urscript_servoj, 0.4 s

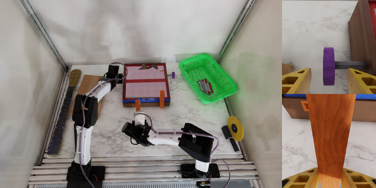R joints 67 107 60 -14 41 50, 270 18 64, 75 5 -66, 7 -100 0, 25. L joints -14 133 102 -13 -11 -9, 601 172 77, 73 -1 -69, -1 -100 0, 40. Camera -104 1 986, 52 0 -85, -2 -100 -1
servoj([1.1610, 1.8621, 1.0492, -0.2471, 0.7161, 0.8765]) # right
rq_move(185) # right
servoj([-0.2492, 2.3199, 1.7853, -0.2328, -0.1862, -0.1656]) # left
rq_move(146) # left

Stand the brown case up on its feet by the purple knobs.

servoj([1.1736, 2.1102, 1.0681, 0.5053, 1.0518, 0.5204]) # right
rq_move(216) # right
